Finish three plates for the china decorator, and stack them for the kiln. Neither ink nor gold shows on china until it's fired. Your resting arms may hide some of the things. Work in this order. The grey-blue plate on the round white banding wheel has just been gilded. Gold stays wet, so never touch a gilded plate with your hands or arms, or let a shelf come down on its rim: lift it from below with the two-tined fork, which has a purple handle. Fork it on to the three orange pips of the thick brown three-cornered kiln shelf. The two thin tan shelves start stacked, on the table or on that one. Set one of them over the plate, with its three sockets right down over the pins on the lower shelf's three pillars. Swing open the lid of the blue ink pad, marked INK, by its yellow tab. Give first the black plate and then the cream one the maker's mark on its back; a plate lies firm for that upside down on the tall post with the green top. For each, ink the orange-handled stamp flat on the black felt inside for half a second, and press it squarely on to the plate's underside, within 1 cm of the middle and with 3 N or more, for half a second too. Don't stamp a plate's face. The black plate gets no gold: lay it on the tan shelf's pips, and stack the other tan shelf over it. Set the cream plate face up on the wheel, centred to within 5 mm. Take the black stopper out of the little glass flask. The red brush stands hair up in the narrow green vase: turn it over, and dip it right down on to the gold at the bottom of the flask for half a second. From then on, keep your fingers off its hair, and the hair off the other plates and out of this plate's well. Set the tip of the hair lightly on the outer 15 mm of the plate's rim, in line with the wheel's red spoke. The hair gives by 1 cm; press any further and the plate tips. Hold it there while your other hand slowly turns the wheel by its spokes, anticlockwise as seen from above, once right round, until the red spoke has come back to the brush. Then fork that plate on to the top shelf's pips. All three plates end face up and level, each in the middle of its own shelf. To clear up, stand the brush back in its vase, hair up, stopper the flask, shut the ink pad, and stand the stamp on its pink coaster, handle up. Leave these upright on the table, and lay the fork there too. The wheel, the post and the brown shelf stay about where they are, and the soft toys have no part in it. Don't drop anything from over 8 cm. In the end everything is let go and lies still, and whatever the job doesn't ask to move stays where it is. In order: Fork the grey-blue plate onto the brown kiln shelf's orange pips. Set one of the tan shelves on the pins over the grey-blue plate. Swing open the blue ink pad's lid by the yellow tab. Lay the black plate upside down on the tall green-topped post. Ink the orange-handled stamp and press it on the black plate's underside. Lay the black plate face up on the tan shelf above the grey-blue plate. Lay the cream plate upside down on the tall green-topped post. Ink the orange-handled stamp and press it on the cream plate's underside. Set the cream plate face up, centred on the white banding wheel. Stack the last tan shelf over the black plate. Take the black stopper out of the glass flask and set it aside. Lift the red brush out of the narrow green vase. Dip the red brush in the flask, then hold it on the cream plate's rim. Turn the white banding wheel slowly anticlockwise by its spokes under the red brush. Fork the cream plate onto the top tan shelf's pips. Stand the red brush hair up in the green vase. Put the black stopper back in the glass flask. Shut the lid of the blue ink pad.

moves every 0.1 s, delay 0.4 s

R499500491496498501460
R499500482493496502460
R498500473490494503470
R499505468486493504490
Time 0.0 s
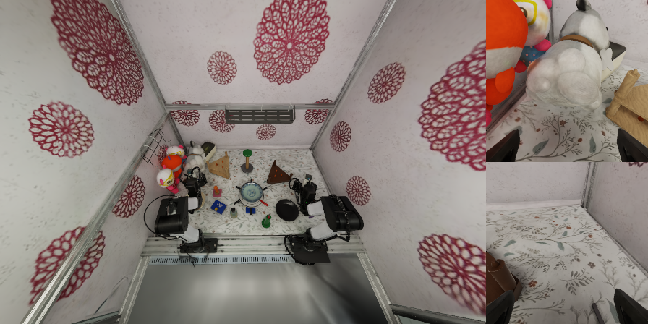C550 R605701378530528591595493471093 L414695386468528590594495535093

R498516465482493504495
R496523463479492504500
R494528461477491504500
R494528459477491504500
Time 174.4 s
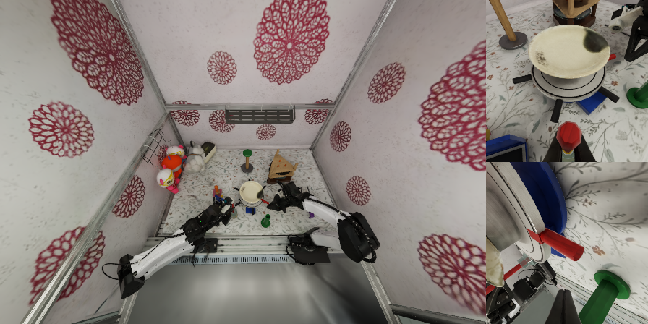C550 R535705331426568502561568458000 L486692328561550562572499430012

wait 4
L499496499501500499490
L499492499502500497490
L499486499501500498490
L499482500499500500490
L500478500498500502490
L502472500497500503490
L500468500498500503490
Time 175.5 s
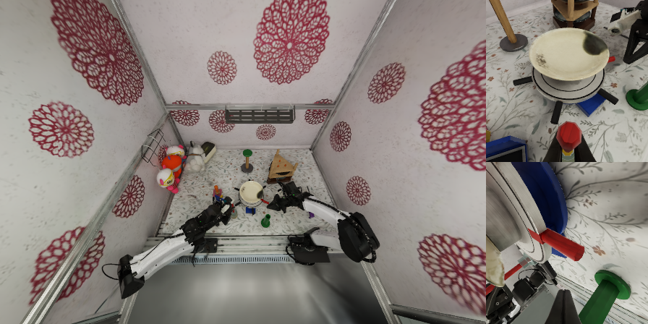C550 R535705331426568502561568458000 L486691328561548563572499430012

L498465499498500503490
L497461499
L497460498
L498454499499500501490
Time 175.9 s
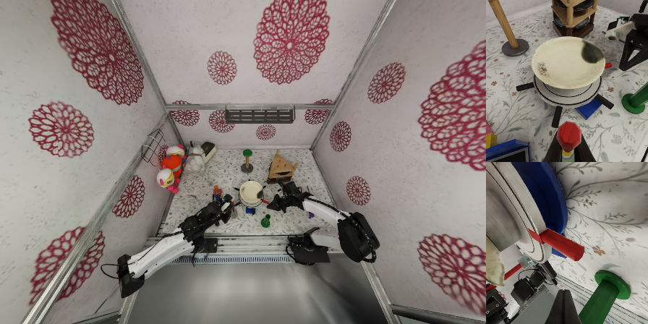C550 R535705331426568502561568458000 L487684329561549562572499430012

L499448499500500501490
L521453510500502499490
L542461521501504499490
L561477529500505500490
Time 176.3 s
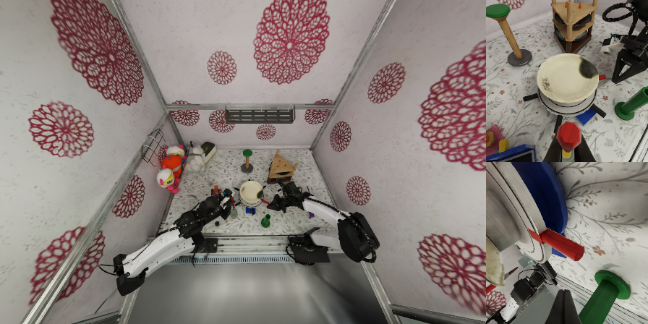C550 R535705331426568502561568458000 L488671329561549562572499430012

L571479531501507498490
L574471531504506494490
L573464531506506491490
L566471526507505489490
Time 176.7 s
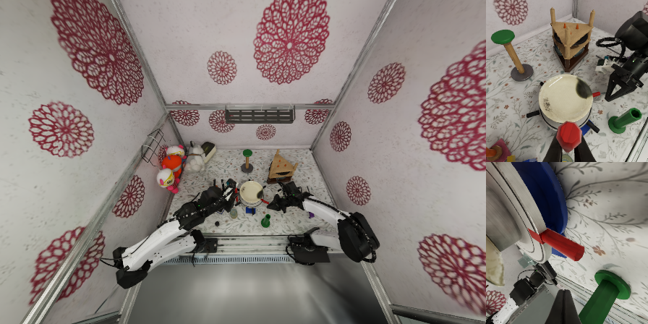C550 R535705331426568502561568458000 L495658334561550561571499429012

L558486522507504490490
L534503511505503493490
L516509504503502495490
L503507500503501496490
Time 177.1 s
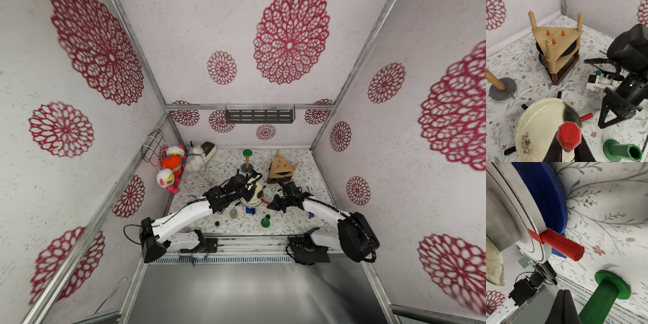C550 R535705331426568502561568458000 L519658345564553556566499425012

L500509499
L500502499
L501494499502501497490
L501490499502501497490
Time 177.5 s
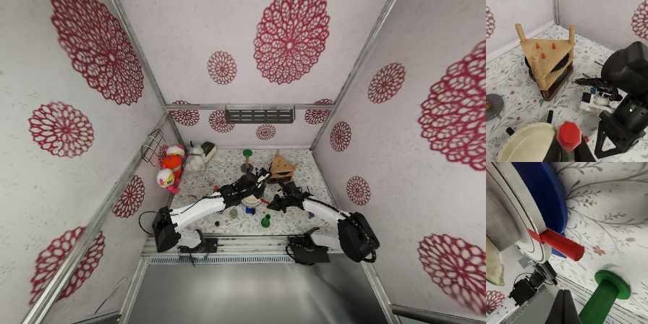C550 R535705331426568502561568458000 L529662349567549555564499423012

L501490499502501498490
L500491499
L500491499
L500491499
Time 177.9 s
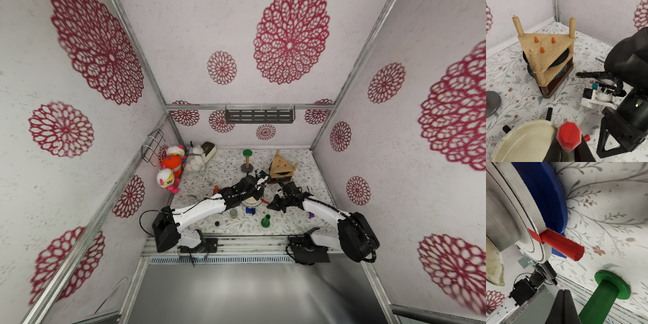C550 R535705331426568502561568458000 L529666349567549555564499423011

L500491499
L500492499
L500494500
L501497500
L501498500
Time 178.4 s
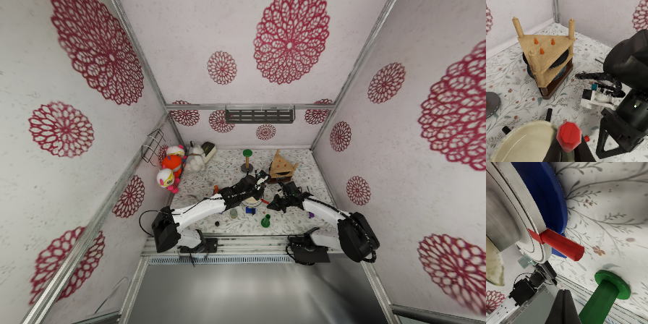C550 R535705331426568502561568458000 L529665348568549555564498423011

L501498500
L501498500
L501498500
L501498500
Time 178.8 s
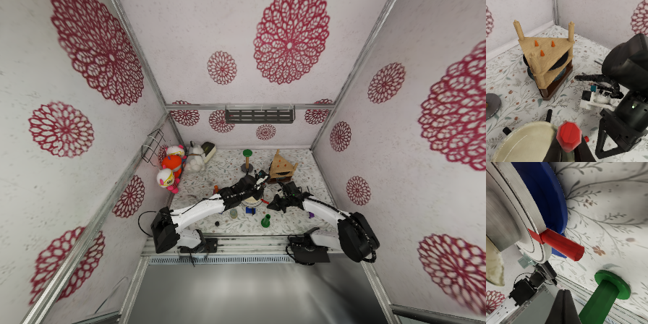C550 R535705331426568502561568458000 L529664348568548556564499423011

hold
hold
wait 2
L501504501
L501506501499499501490
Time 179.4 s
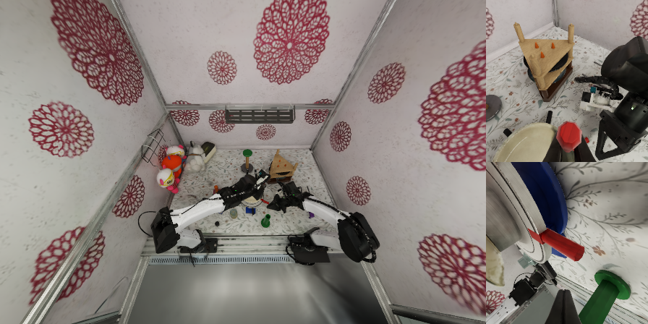C550 R535705331426568502561568458000 L529663348568547556564499423011

L502509502
L502512502498499502490
L502515503497499503490
L502517503497499504490
L502515503497499503490
L501512503498499502490
L500510502
L500509502
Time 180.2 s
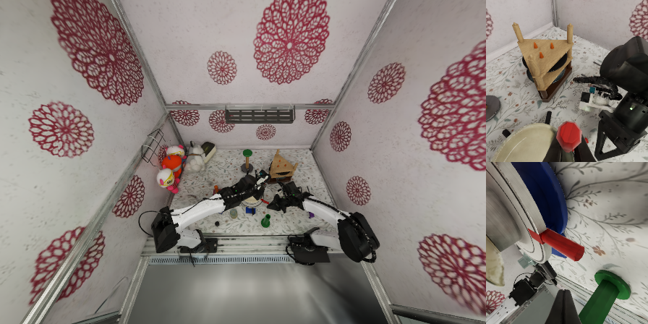C550 R535705331426568502561568458000 L530664348568547555563499423011

L500509502
L500509502
L500509502
L500507502
L499505501
L499503500
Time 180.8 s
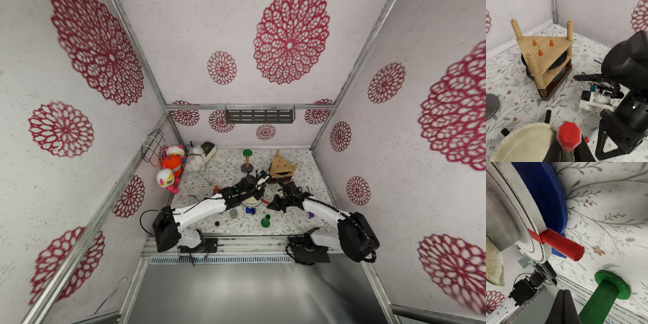C550 R535705331426568502561568458000 L530665348568549555563499423011

L499502500
L499503500
L499503500
L499503499
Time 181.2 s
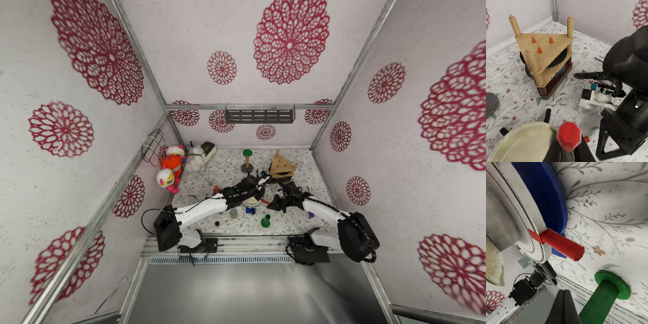C550 R535705331426568502561568458000 L531667349568550555563499423011

L499503499
L499503499
L499502499
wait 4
R493504503500501500500
R486508507501503501500
